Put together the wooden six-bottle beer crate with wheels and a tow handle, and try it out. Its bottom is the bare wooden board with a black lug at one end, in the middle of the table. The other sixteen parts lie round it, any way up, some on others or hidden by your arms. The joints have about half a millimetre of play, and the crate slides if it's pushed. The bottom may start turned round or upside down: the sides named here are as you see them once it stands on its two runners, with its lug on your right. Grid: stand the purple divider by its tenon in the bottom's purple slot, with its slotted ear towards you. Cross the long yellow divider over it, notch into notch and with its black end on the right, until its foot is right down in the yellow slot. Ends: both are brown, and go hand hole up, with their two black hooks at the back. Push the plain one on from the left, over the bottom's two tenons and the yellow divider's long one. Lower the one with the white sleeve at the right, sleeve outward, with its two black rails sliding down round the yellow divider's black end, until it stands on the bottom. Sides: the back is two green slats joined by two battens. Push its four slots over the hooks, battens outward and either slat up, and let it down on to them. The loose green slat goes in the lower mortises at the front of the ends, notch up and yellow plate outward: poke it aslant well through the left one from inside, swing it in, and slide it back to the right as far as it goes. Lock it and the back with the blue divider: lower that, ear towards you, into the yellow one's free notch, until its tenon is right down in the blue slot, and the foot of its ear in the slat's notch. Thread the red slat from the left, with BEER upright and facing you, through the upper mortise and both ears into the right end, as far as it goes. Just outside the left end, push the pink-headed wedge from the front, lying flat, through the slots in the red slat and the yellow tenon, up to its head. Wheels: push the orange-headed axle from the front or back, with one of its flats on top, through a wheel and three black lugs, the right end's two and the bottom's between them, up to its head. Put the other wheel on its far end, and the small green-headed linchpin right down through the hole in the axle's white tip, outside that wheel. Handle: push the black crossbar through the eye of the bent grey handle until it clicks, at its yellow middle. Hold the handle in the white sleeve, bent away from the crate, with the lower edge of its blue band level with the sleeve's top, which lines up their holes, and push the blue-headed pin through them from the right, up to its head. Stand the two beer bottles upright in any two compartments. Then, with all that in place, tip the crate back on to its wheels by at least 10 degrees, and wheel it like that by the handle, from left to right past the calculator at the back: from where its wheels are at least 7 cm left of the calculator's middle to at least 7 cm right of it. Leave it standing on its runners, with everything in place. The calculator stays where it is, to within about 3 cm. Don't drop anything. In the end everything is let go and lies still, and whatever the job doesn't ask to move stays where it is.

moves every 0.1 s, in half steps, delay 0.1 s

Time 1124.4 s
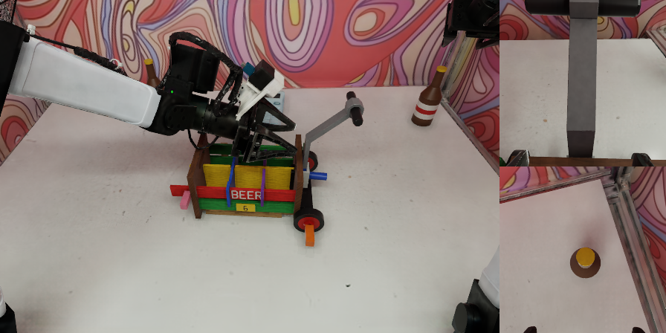C543 R604569412515581557596501472055 L518585362596527490490498400065

R513576545
R512572539
R510562531
R507552527
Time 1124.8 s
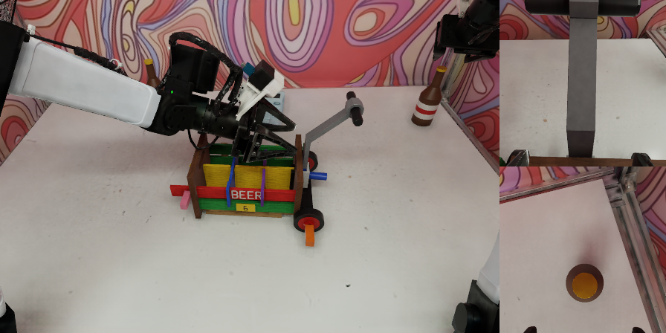C543 R606579419515581556596501472055 L518585362596527490490498400065

R505542519
R504538516
R505534512
R503530511
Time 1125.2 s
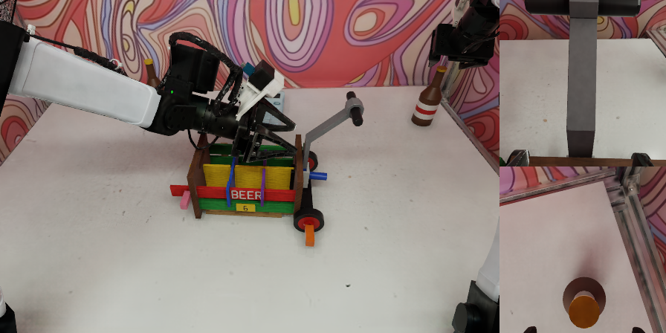C543 R607584423516581557596501472055 L518585362596527490490498400065

R503528511
R502522508
R503520511
R503518511
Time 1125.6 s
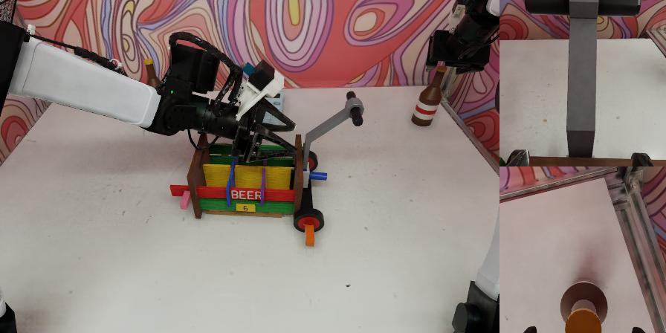C543 R607588424515581556596501472055 L518585362596527490490498400065

R503516511
R502510508
R501504505
hold
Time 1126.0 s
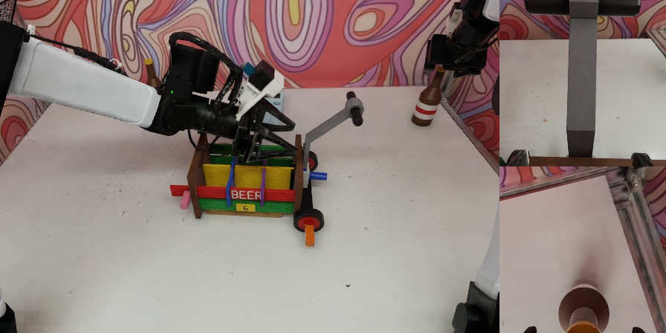C543 R608590425515582555596501472055 L518585362596527490490498400065

hold
hold
R501500503501500498460
R499500502501500498460
R500502500500500500463
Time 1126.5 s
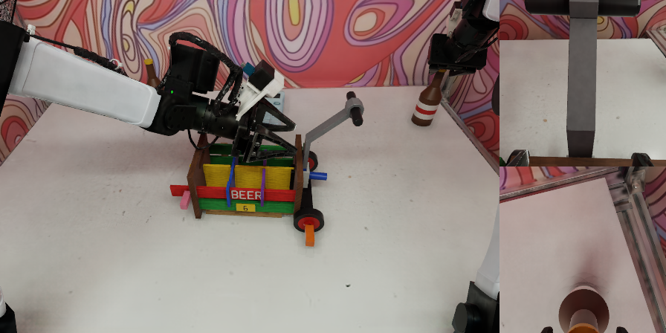C543 R608590426515581556596501472029 L518585362596527490490498400065

R500502500500500500479
R500502500500500500480
R500502500500500500480
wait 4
R500474500
R500444500
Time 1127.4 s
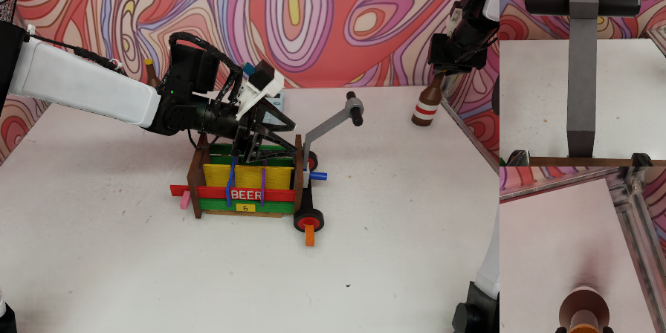C543 R608590426515581556596501472021 L518585362596527490490498400065

R472434500
R443436495499498502490
R420452486494498503490
R425466486494498503490
